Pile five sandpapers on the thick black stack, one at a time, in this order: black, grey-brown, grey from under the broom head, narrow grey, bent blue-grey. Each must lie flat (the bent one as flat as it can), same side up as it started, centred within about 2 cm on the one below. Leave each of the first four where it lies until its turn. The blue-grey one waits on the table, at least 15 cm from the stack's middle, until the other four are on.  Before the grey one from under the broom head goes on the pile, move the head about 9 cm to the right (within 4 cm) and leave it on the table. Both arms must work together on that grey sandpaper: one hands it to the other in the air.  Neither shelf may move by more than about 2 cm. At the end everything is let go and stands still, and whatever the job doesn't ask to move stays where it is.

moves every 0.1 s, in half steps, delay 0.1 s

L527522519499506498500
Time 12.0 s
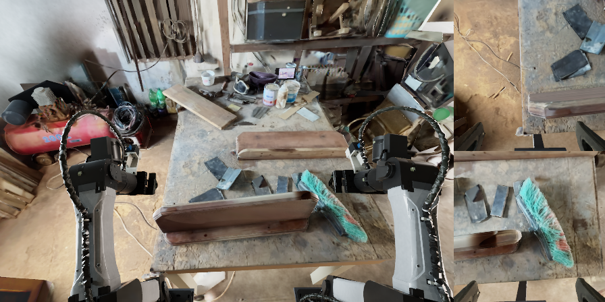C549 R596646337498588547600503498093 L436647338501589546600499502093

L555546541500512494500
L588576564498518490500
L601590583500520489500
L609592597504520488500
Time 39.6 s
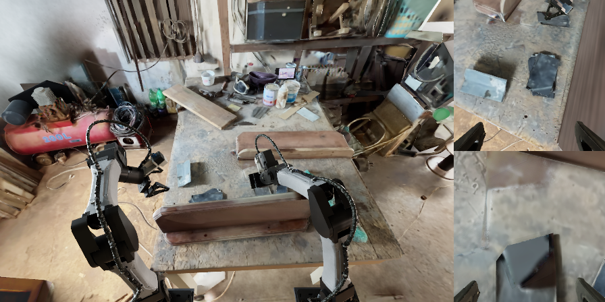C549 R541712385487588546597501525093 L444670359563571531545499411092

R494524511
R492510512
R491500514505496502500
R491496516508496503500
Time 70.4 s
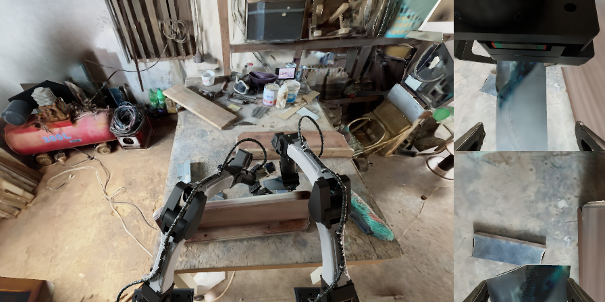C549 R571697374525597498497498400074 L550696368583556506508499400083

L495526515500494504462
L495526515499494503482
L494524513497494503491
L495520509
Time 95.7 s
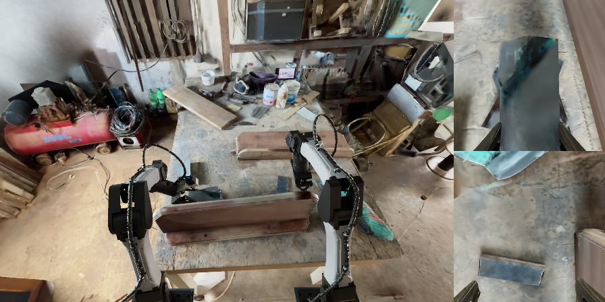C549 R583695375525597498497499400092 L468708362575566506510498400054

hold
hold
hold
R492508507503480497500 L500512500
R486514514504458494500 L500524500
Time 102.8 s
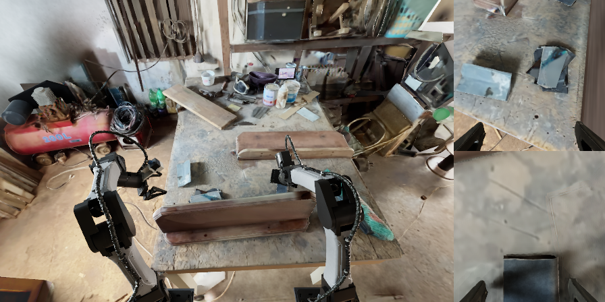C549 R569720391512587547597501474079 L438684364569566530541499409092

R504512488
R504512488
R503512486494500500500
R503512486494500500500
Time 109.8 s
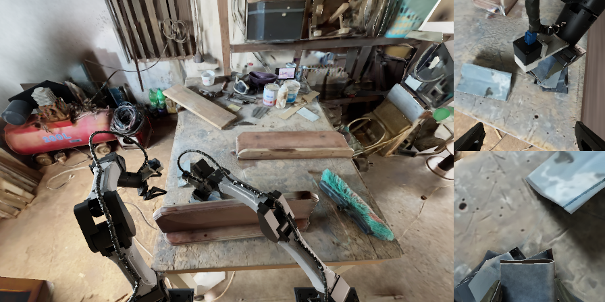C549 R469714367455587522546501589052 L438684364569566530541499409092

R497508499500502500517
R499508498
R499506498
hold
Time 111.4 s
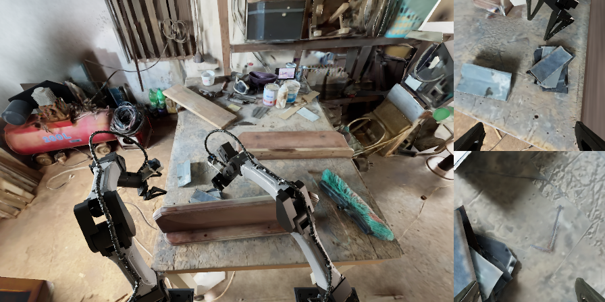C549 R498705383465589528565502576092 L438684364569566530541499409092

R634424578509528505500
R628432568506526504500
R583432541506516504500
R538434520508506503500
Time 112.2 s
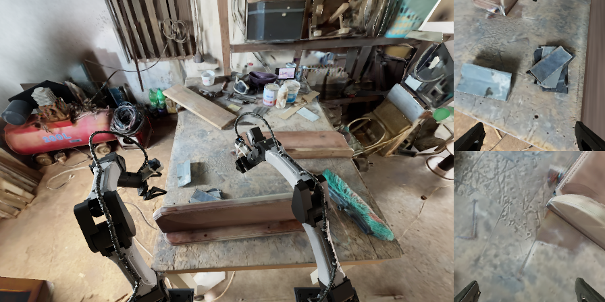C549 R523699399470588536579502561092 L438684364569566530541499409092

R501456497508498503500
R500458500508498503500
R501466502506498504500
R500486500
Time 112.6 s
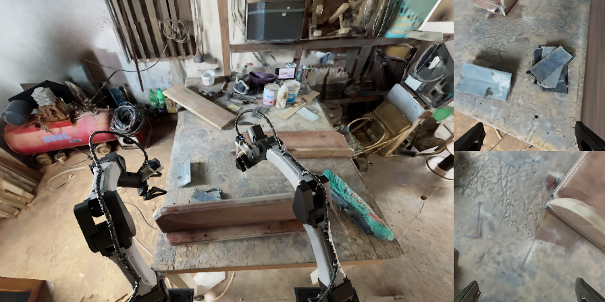C549 R523693398469587538579501561092 L438684364569566530541499409092

R500506500
R499512498
R500512500
R500512500
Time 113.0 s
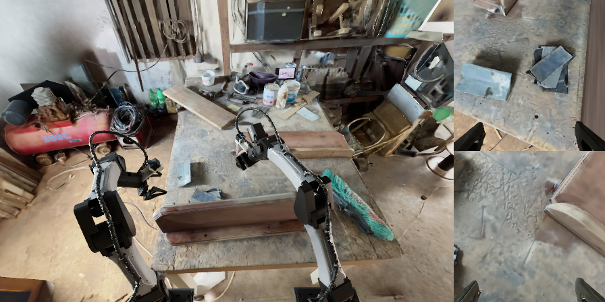C549 R523691398468586539579501562092 L438684364569566530541499409092

R500512500
R497512499
R500510500
R500510500
R500510500
R500510500
R501510502
R501510502
R500510500
R500508500
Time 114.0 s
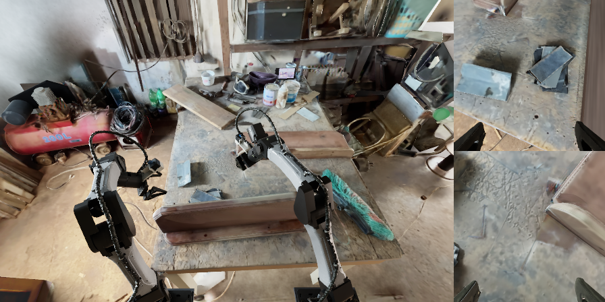C549 R523692398468586539578502562092 L438684364569566530541499409092

R500506500
R500504500
L505510517491482499500
L509520535483464500500
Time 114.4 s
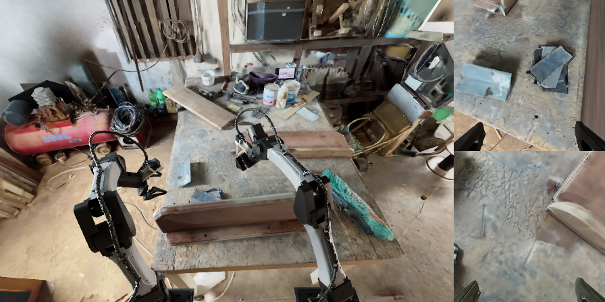C549 R523692398468587538578502562092 L438684364569566530541498409092

L517534560470436501500
L514534580466416507500
L508526598463400510500
L500522610464392512500
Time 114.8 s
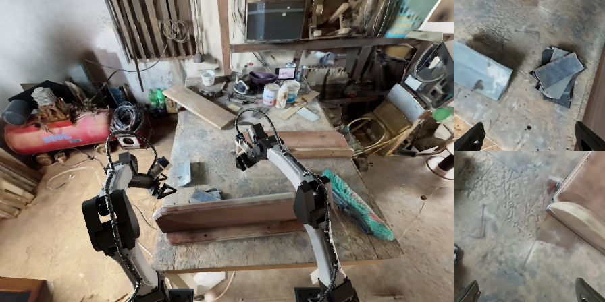C549 R523692398468587538578502562092 L445693369562572532562480424092

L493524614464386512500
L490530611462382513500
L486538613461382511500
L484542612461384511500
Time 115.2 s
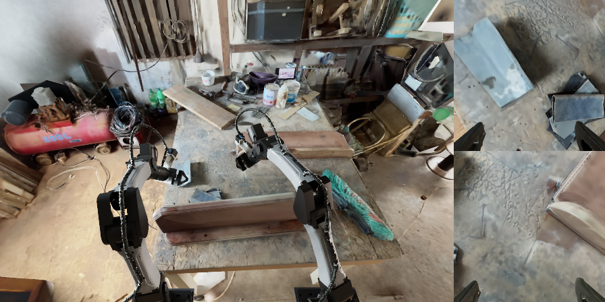C549 R523692398468587538578502562092 L450699382540584537590472467092

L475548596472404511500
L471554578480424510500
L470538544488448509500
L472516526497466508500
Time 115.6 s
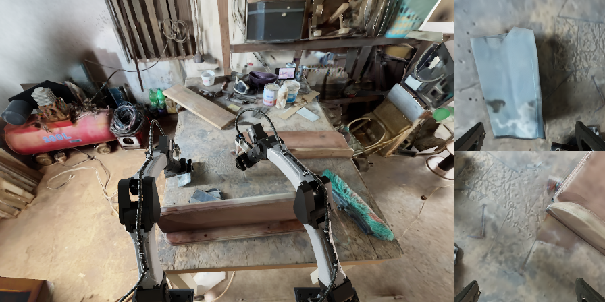C549 R523692398468587538578502562092 L452709395523591534596473510092

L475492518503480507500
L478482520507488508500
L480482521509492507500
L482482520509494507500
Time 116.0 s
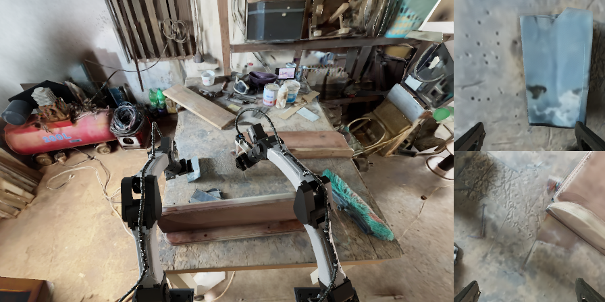C549 R523692398468587538578502562092 L451711395519593532595474520092

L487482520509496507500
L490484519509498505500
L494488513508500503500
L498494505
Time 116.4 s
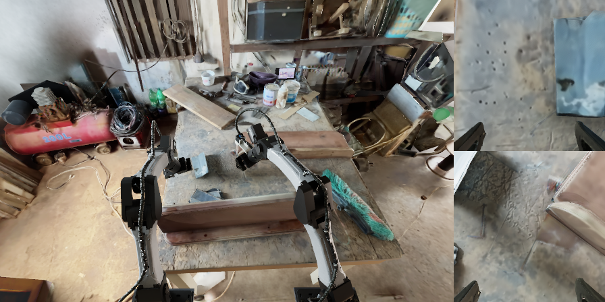C549 R523692398468587538578502562092 L449710397516592535595476521092

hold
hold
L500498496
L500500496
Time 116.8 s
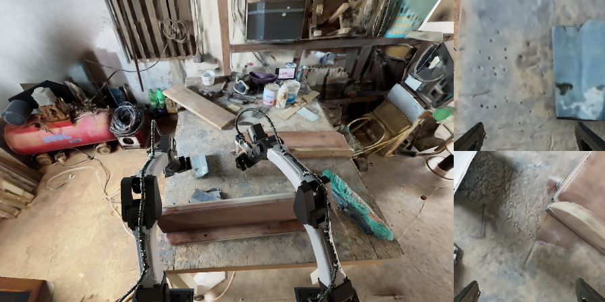C549 R523692398468587538578502562092 L449710399515592536595476520092

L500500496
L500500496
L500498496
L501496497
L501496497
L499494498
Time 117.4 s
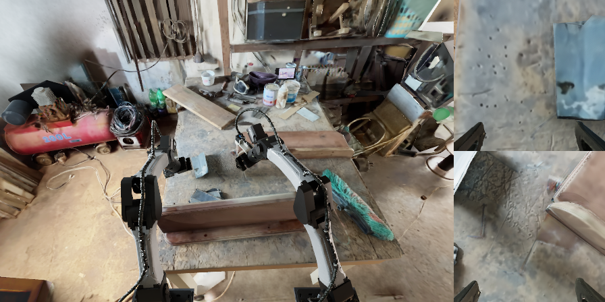C549 R523692398468587538578502562092 L449710398515592536595476521092

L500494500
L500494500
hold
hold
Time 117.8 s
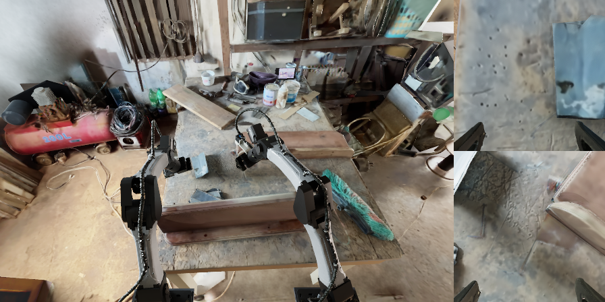C549 R523692398468587538578502562092 L449710398515592536595476520092

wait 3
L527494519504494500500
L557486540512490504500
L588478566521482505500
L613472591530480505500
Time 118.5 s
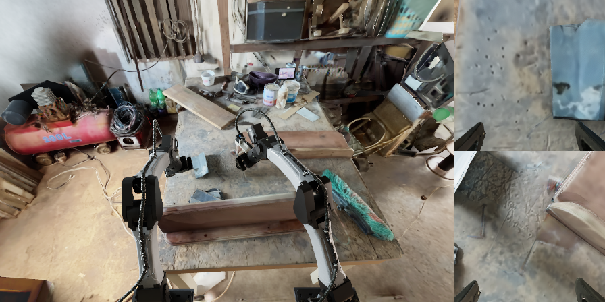C549 R523692398468587538578502562092 L452708399513592538595477522092

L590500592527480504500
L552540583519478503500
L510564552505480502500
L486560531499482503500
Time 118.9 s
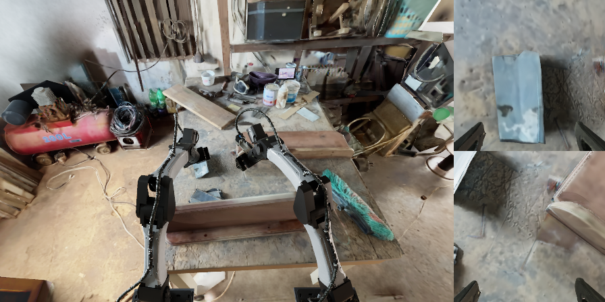C549 R523693398468587538578502562092 L469703411510585551595476521092

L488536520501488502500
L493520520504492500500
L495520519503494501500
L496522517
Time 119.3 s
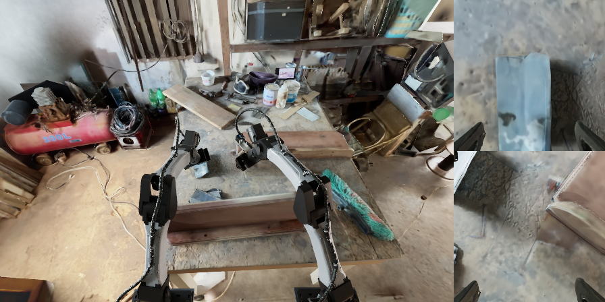C549 R523693398468587538578502562092 L468707412508586551594476525092

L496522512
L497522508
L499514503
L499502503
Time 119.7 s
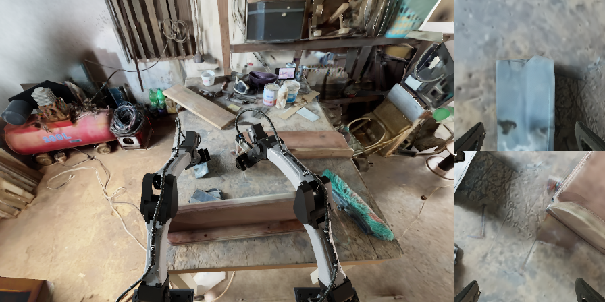C549 R523693398468587538578502562092 L468710414506586551593477527092

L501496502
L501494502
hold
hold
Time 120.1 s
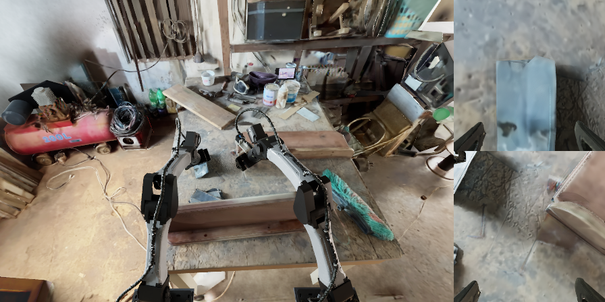C549 R523693398468587538578502562092 L467710414506585552593477528092

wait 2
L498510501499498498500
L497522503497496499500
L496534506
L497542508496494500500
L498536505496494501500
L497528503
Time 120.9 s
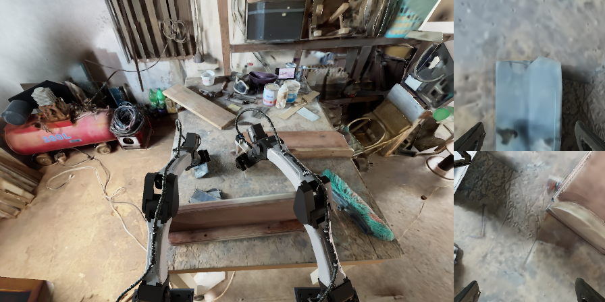C549 R523693398468587538578502562092 L467714415505586551593477530092

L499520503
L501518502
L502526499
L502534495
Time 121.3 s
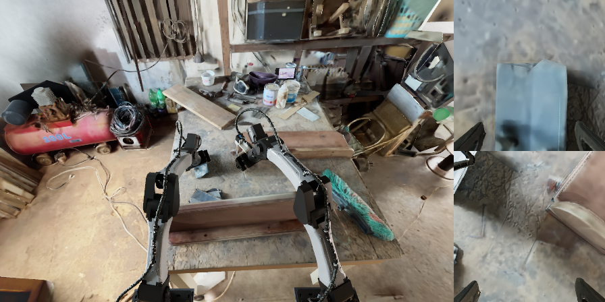C549 R523693398468587538578502562092 L467715416504585552592477531092

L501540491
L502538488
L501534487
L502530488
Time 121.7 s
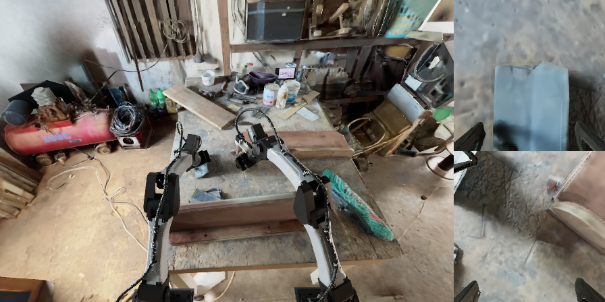C549 R523693398468587538578502562092 L467716417504585553592476531092

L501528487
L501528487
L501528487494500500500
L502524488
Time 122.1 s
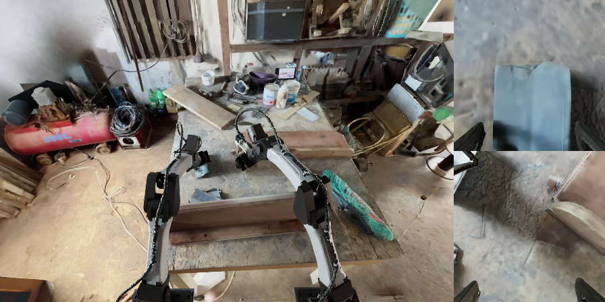C549 R523693398468587538578502562092 L467717417504585552592476531092

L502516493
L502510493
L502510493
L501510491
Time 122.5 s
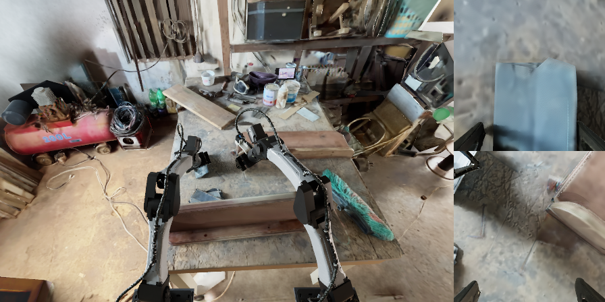C549 R523693398468587538578502562092 L467718416504585552592477531092

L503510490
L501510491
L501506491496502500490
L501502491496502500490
